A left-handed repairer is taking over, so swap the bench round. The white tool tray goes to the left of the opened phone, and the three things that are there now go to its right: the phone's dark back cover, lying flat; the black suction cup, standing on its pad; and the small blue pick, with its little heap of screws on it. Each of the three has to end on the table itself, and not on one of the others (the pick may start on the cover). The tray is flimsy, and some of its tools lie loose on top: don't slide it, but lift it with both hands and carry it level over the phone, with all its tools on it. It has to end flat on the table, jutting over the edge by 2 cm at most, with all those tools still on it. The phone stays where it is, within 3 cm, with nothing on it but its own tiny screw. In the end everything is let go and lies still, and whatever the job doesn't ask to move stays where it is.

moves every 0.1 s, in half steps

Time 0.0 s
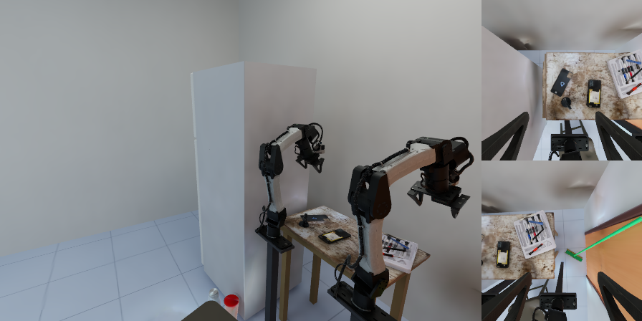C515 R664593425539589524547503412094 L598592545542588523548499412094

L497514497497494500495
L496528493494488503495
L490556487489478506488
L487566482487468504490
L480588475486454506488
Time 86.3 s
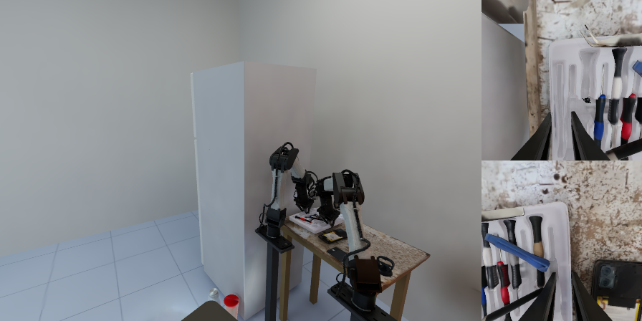C515 R620664526528594520548504412023 L599664561526595517550501414026

R484400493511496503500 L510396513522504480500
R479372487511496503500 L499382504520504483500
R473364482510496504500 L487390493510504490500
R472368478507496504500 L482400487506504494500
R470388479504498504500 L487412487504504496500
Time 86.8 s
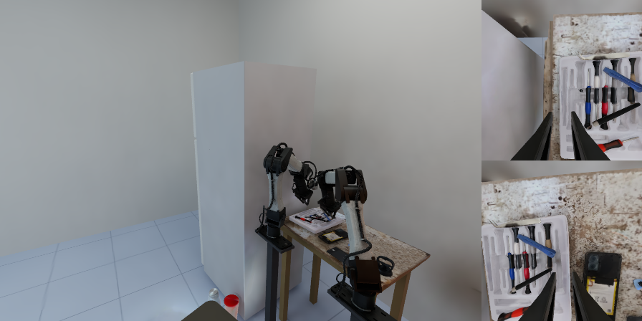C515 R620650526529593524548508413023 L597647562532591525551505414026

R469404478 L489424486503504494500
R467420479 L494436489503504494500
R470428479 L496442493503504494500
R474432483 L503448497504506493500
R477434486506498503500 L507452499506506491500
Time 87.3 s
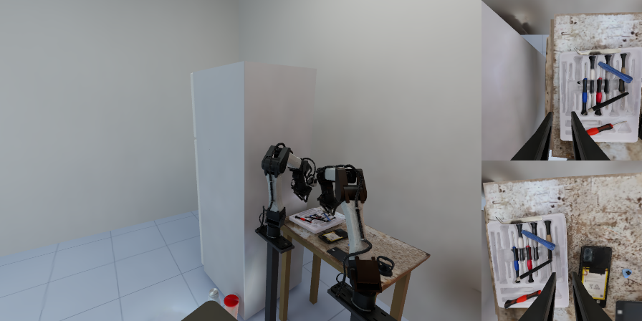C515 R619646524528593522548506412023 L594643560530592523551505414026

R479436490509498503500 L510456501507506490500
R479438490509498503500 L511456503508506489500
R479438493509498503500 L513456504508506489500
R477442492507496504500 L513456504508506489500
R482448493506498503500 L511462503507504490500
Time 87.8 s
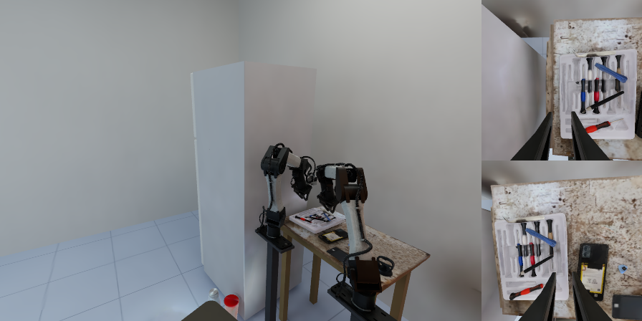C515 R617641523528593524549508413023 L595640560533591525550505414026

R487464496 L509476503506502494500
R494486497 L503492500
R499506499
R499512499
R501510501
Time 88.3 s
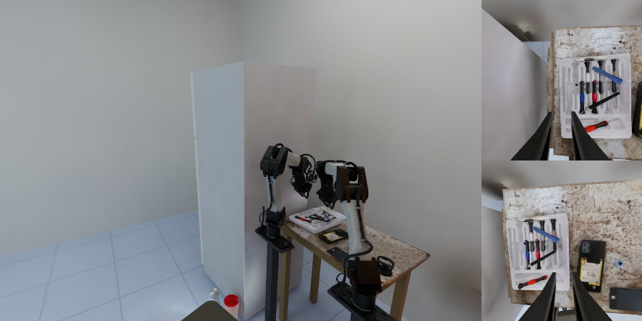C515 R616637523527593525549510413023 L595637560535590526550505413026

R500510503
R501510504
R501510504
R501508504
R501510501
R501510501
R501512501
R501512501
R501512501
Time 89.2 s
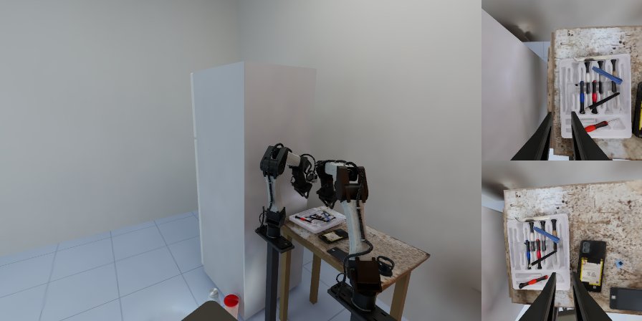C515 R616637523527593526549510413023 L595637560535590526550505413026

R501510499
R501508499
hold
hold
hold
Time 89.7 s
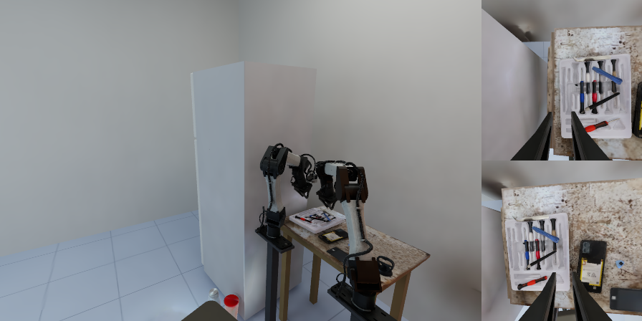C515 R616637523527593525549509413023 L595637560535590526550505413026

hold
hold
hold
hold
hold
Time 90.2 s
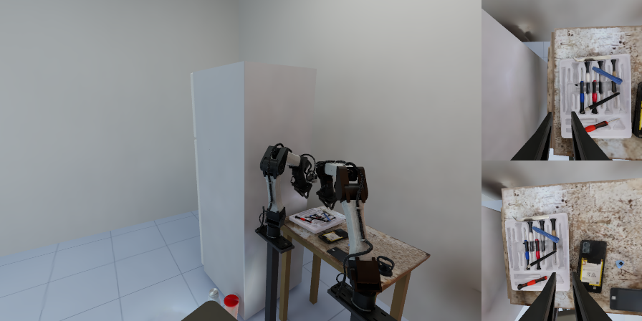C515 R616637523527593525549509413023 L595637560535590526550505413026

done
